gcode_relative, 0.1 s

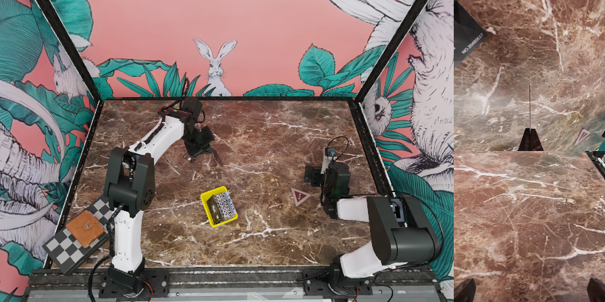R 379 -325 49, 86 -14 -50, -9 -99 11, 95. L 430 83 81, 11 -46 -88, 35 -81 47, 0. Camera -93 42 893, 54 -2 -84, -1 -100 1

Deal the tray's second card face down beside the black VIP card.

T2 G91 G1 X4.2 Y0.1 Z-4.6 A-1.0 B-0.4 C0.2 S0.0
